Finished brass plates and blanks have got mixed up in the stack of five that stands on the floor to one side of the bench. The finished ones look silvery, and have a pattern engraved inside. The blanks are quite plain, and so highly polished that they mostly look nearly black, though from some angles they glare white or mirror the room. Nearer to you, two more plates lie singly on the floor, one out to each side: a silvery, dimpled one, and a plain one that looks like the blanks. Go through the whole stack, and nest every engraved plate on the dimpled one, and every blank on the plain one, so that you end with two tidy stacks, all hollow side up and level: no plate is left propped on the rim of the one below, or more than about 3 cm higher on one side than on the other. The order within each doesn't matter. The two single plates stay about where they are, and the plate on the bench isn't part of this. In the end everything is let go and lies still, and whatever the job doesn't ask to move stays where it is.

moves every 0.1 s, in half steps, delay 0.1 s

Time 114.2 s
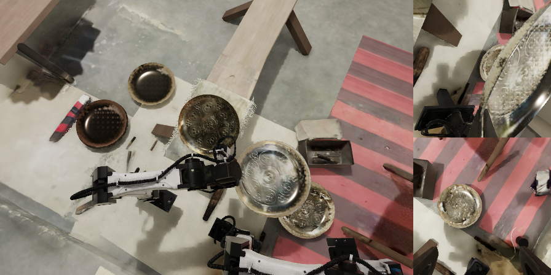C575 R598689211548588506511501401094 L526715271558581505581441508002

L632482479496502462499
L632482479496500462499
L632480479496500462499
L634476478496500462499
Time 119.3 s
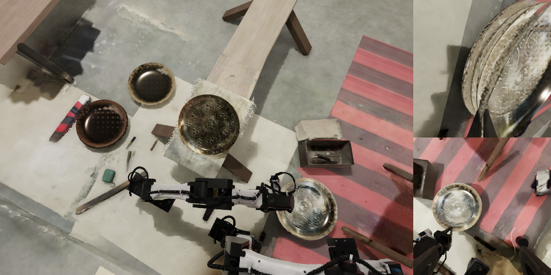C575 R598689211548588506511501401094 L583781249554584493584446495003

L521542501496498491498
L527556500495498489498
L525552501495498489498
L516538496496498491498
L507526496
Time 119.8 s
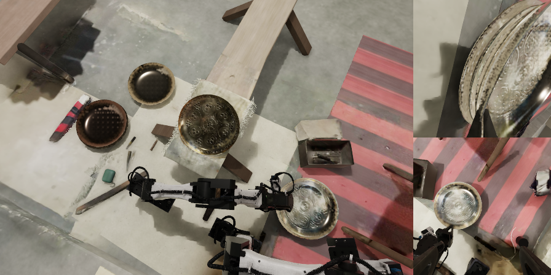C575 R598689211548588506511501401094 L585785250557582493582443495003

L505524497
L505524497
L506522499
L506524499
L506522499
L505522497
L505522497
L505522497
L505520497
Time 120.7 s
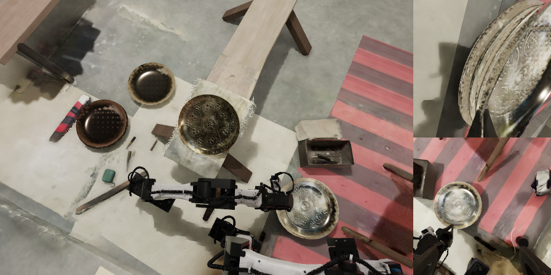C575 R598689211548588506511501401094 L585786250558581492581442495003

L504516498
L499512498
L497510499
L497510499
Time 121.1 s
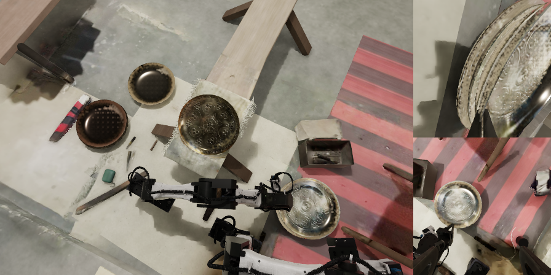C575 R598689211548588506511501401094 L586787250559581492581441495002

L479524502499498512514
L458536505500498522513
L456534506500498522516
L447536506502498526506
L438528506502498526510
